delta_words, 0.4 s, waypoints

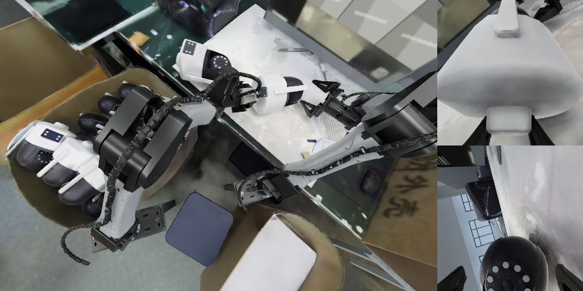R 421 483 367, -58 30 76, 8 95 -31, 93. L 192 494 340, 83 39 40, 20 45 -87, 40. Camera 558, 12 96 27, 99 -12 0

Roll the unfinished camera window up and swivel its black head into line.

R left 14 down 7 near 2 ccw 2 tipleft 1 open 1 L left 1 down 4 near 3 tipnear 1 tipleft 1 close 16
